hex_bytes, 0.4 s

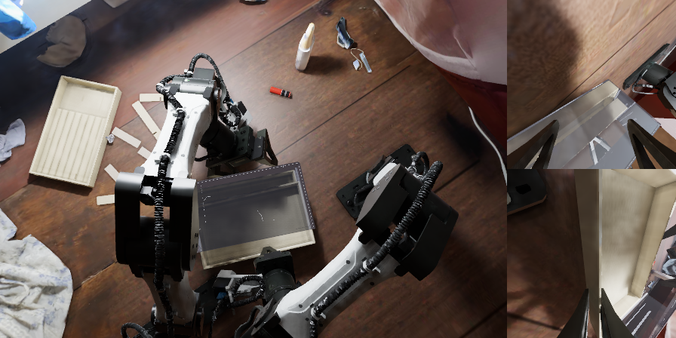R 29 798 -23, -15 84 52, -15 -54 83, 14. L 1 797 154, 59 74 -33, 80 -58 15, 93. Camera 856, 0 98 19, 100 0 0

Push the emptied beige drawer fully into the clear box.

7F487F86069D8117EFD79800800800800800800000
